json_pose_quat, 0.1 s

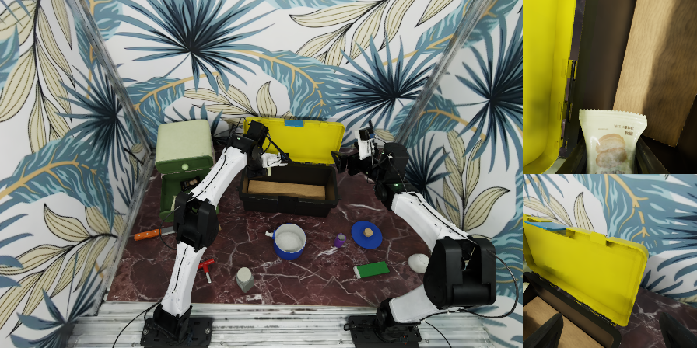R 486 -229 277, 88 41 -25, 42 -91 0, 89. L 499 55 159, 37 -24 -90, -93 -11 -35, 38. Camera -102 68 904, 61 -2 -79, -1 -100 1
{"right": {"position": [0.486, -0.229, 0.277], "rotation": [0.133, -0.772, -0.172, -0.597], "gripper": 0.089}, "left": {"position": [0.499, 0.055, 0.159], "rotation": [0.042, -0.710, 0.667, -0.222], "gripper": 0.038}}

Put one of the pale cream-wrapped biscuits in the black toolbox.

{"left": {"position": [0.503, 0.056, 0.114], "rotation": [0.037, -0.694, 0.695, -0.185], "gripper": 0.035}}
